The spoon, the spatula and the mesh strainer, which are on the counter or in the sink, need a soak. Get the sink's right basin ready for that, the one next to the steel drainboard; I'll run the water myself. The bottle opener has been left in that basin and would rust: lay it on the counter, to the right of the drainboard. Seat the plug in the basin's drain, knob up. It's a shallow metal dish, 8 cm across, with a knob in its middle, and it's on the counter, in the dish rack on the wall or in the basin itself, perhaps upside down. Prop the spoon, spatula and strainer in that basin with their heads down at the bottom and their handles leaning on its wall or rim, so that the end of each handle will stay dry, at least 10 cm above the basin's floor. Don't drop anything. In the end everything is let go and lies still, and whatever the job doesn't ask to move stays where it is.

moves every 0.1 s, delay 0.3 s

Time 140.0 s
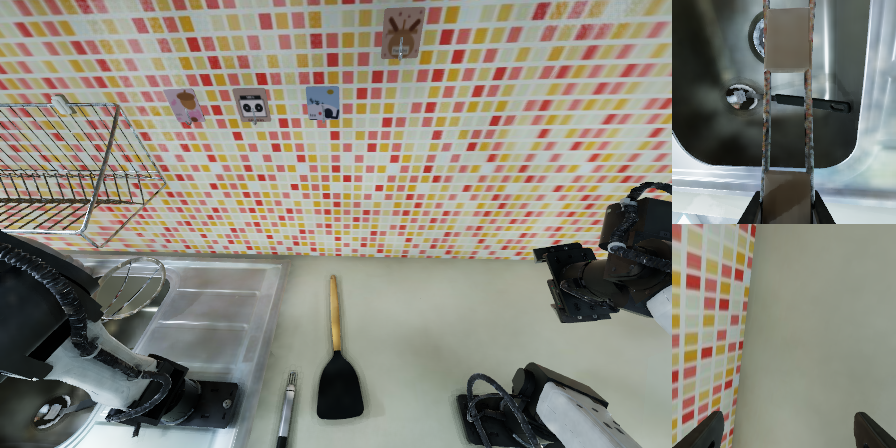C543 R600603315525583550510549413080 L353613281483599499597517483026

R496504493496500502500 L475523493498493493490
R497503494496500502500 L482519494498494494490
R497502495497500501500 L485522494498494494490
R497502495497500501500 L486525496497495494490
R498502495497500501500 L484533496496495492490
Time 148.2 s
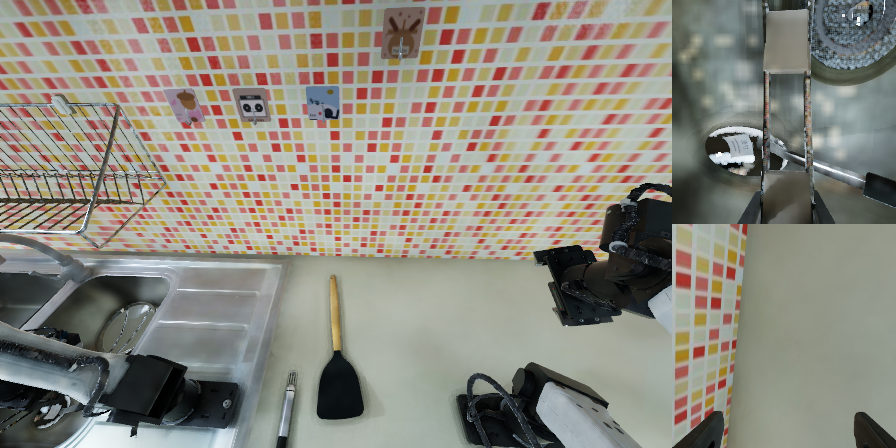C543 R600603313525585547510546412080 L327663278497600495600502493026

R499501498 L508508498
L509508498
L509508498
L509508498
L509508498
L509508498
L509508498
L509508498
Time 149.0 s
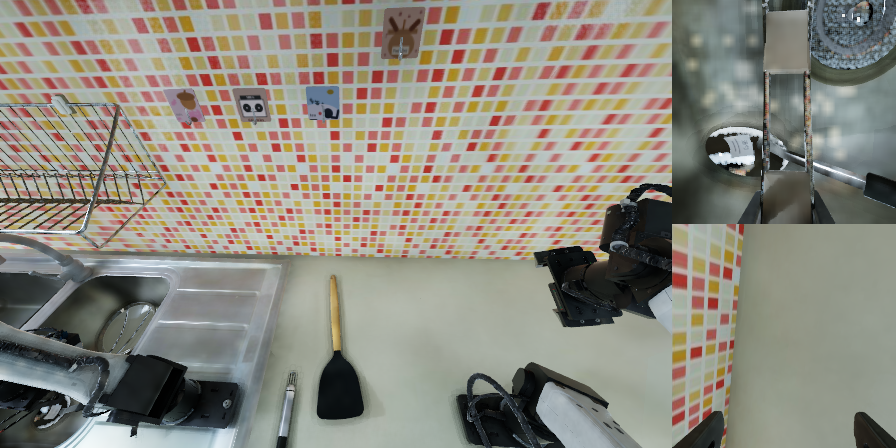C543 R600604313525585546509546411080 L326663278497600496600502493025

L507507499
L506506499
L504505500
L502504501
L500503501
L499502501
L499502501501499499514
L499502501
L499502501
L497499501501499500490
L496496502501499501490
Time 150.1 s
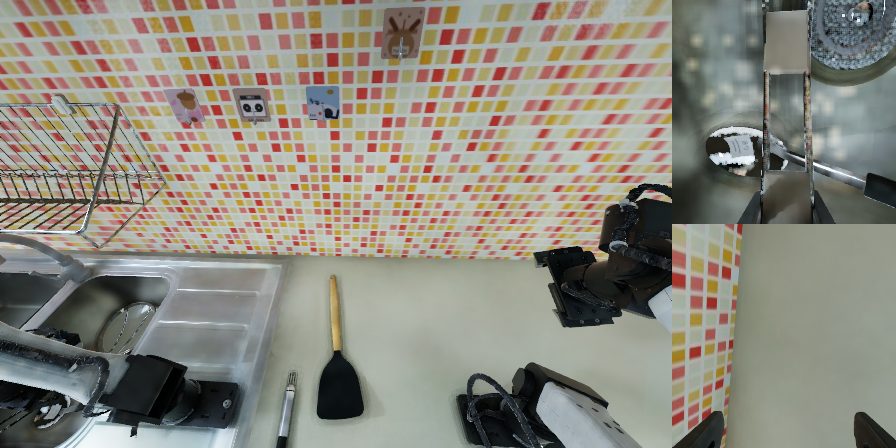C543 R600604312525585546509545411080 L327663278498600496600502493032

L496496501501499500494
L497497501
L497497501
L500498500
L501496500
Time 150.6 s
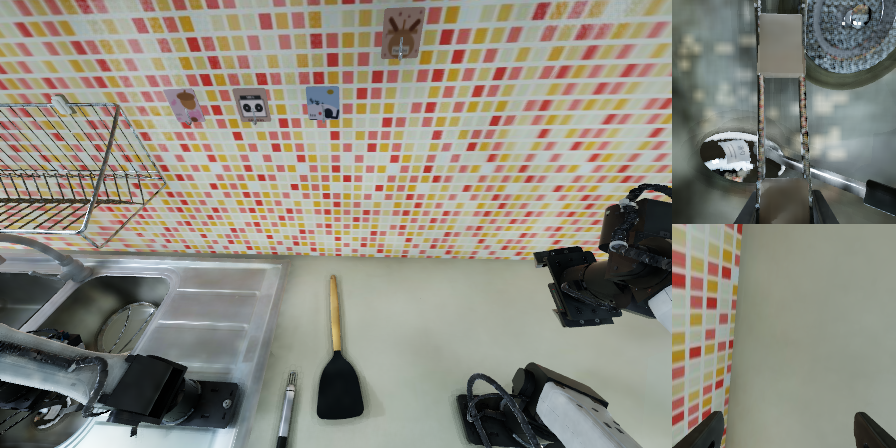C543 R600604312525585546509545411080 L327664278498600497600502493029

L501493500
L501483501
L502473501
L510458504
L517444506501498499500
L531434512502496500500
L548436515503494498500
L567445519503493495500
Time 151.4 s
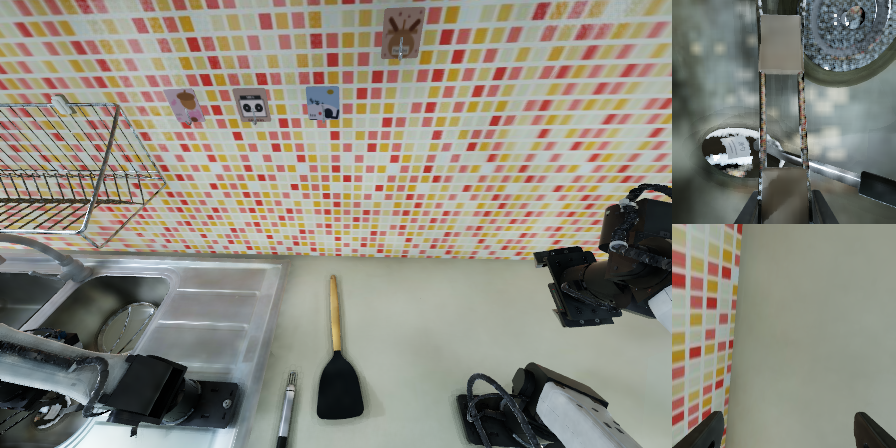C543 R600604312525585546509545411080 L327661278499600497600501494029

L574451520504493494500
L569459517504493494500
L561465513504493495500
L555470511504493496500
L545478508502495496500
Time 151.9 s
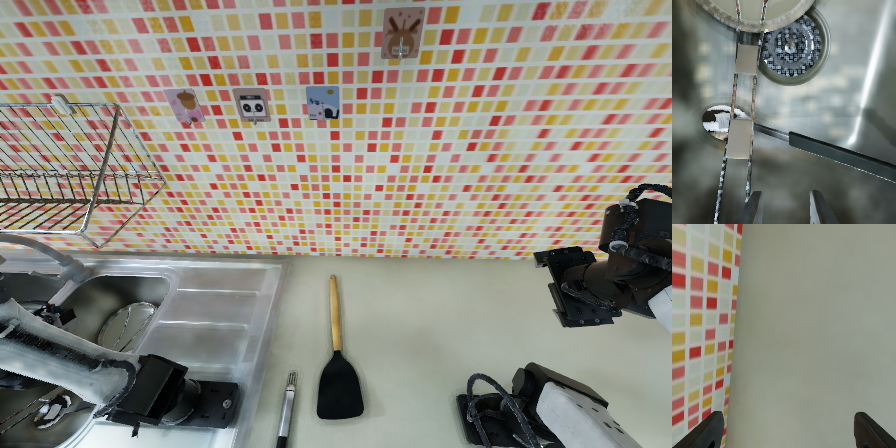C543 R600604312525585546509545411080 L342639284497600501600503500029

L546479508503495496500
L547479508503495496500
L554478508503495496500
L546480506503496497500
L547482505503495497500
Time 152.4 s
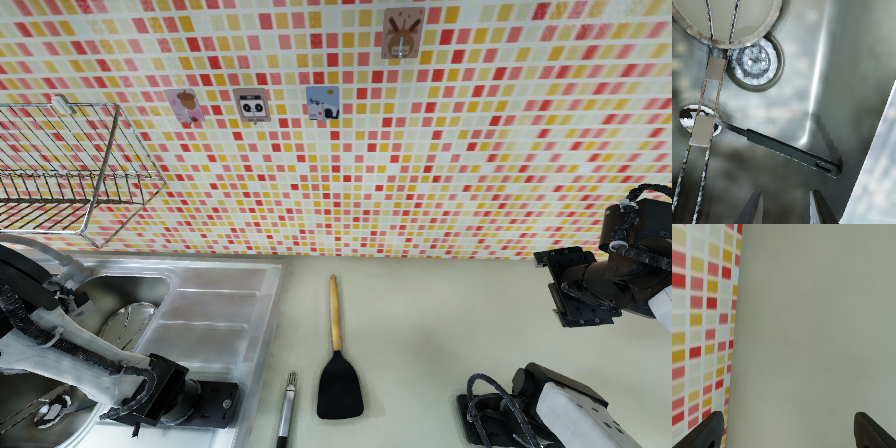C543 R600604312525585546509545411080 L356630288497600505600503506029

L550484503503495496500
L556483504504495496500
L547485503503496497500
L548487502504495496500
L551488501504495496500
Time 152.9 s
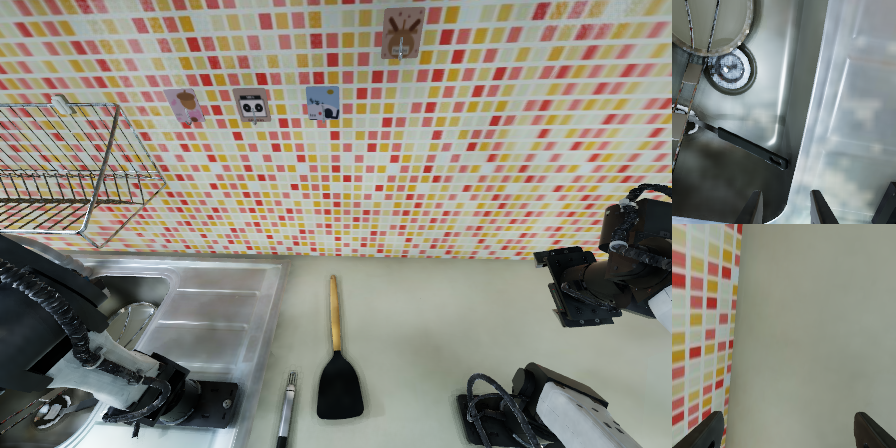C543 R600604312525585546509545411080 L370623291495599510599504510029

L557487500505495496500
L549489499504496496500
L549491498503496494500
L551494497503496493500
L556492497503497493500
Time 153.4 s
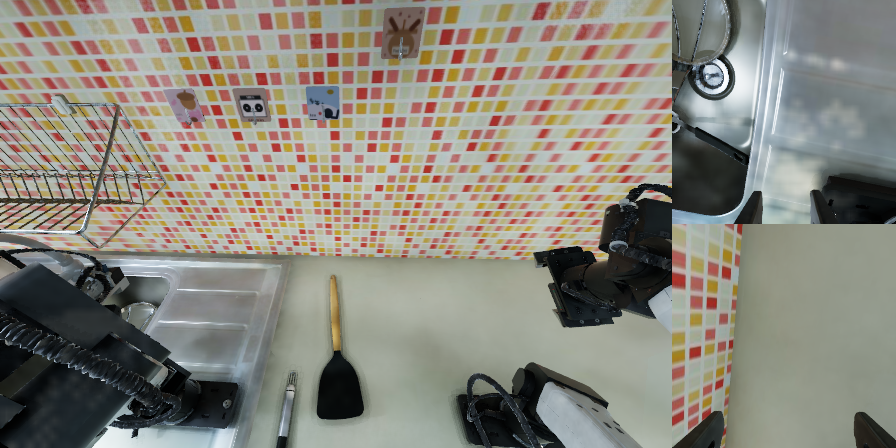C543 R600604312525585546509545411080 L385616294492598516599506513029

L547494495503496494500
L546496497500496493514
L547497500498496492514
L550496504496498492508
L533496498496493495500
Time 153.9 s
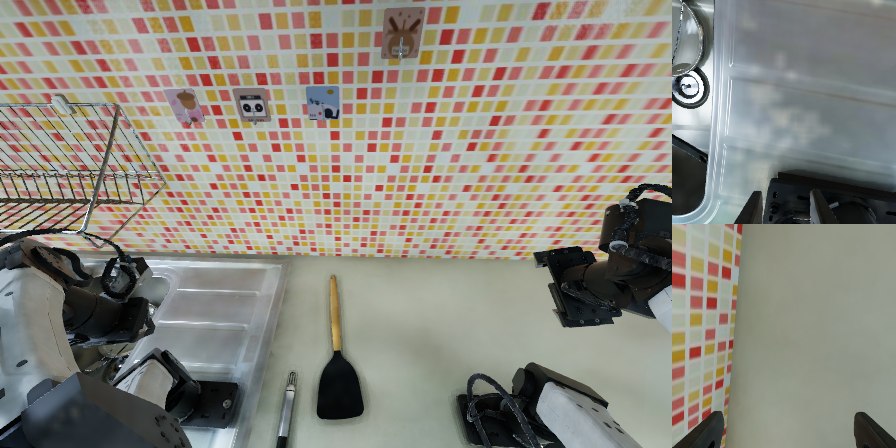C543 R600604312525585546509545411080 L400611296494597523599503512031

L525496501495490498512
L523496507494489500512
L531495515493495500507
L521495515496492501500
L520496518499490503509
